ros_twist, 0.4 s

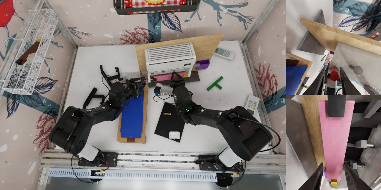R 410 -91 129, 97 12 -22, 21 3 98, 49. L 389 71 127, 71 -67 -23, 35 5 93, 35. Camera 0 5 853, 39 8 -92, 3 -100 -8

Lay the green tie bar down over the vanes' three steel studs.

right_twist: {linear: {x: -0.116, y: -0.033, z: 0.011}, angular: {x: -0.01, y: 0.11, z: -0.01}}
right_gripper: {position: 0.049}
left_twist: {linear: {x: -0.074, y: 0.063, z: 0.007}, angular: {x: 0.02, y: 0.04, z: -0.02}}
left_gripper: {position: 0.035}
